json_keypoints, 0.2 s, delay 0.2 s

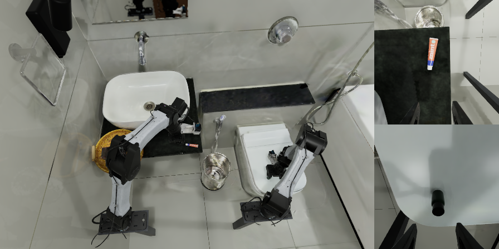R 223 -484 -228, -2 0 -100, -4 -100 0, 50. L 339 40 100, 0 -22 -98, -100 1 0, 40. Camera -116 21 986, 52 -2 -86, -7 -100 -2
{"right": {"points": [225.1, -484.2, -108.2, 223.8, -449.1, -228.1, 221.3, -518.7, -228.3]}, "left": {"points": [339.6, 65.6, 216.7, 309.0, 40.0, 99.6, 369.1, 39.2, 99.5]}}

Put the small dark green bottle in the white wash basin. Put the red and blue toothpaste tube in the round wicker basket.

{"right": {"points": [227.1, -486.2, -105.1, 226.7, -451.3, -225.2, 223.6, -521.6, -225.0]}, "left": {"points": [352.7, 27.9, 184.4, 318.3, 3.7, 68.2, 377.0, -5.3, 67.8]}}
